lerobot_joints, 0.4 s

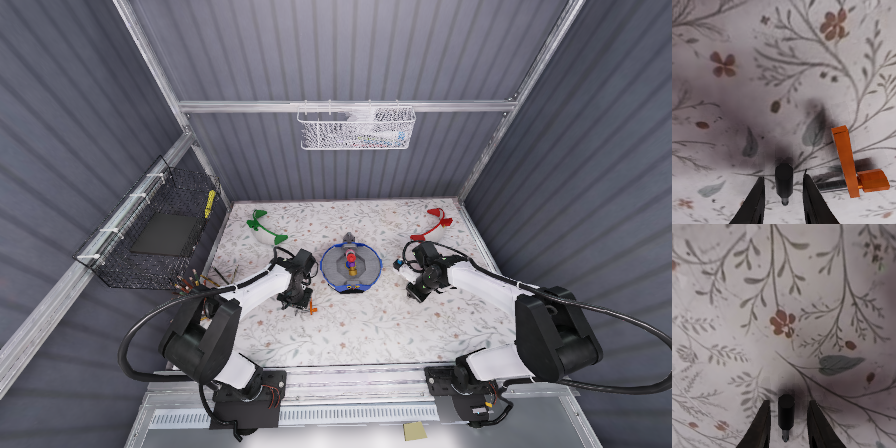R joints 15 88 47 -41 -4 -25, 257 -218 21, 13 13 -98, 66 -75 -1, 26. L joints -28 92 51 -49 1 -11, 226 187 20, 1 0 -100, -29 -96 0, 24. Camera -59 56 792, 64 -1 -77, -2 -100 -1
{"right_j1.pos": 15.1, "right_j2.pos": 87.5, "right_j3.pos": 46.9, "right_j4.pos": -40.7, "right_j5.pos": -4.2, "right_j6.pos": -25.0, "right_grip.pos": 29, "left_j1.pos": -27.9, "left_j2.pos": 91.7, "left_j3.pos": 51.2, "left_j4.pos": -49.2, "left_j5.pos": 0.6, "left_j6.pos": -11.0, "left_grip.pos": 27}

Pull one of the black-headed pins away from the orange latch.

{"right_j1.pos": 15.2, "right_j2.pos": 87.6, "right_j3.pos": 45.4, "right_j4.pos": -39.6, "right_j5.pos": -4.2, "right_j6.pos": -24.7, "right_grip.pos": 28, "left_j1.pos": -27.7, "left_j2.pos": 93.4, "left_j3.pos": 51.6, "left_j4.pos": -48.7, "left_j5.pos": 0.8, "left_j6.pos": -11.5, "left_grip.pos": 27}
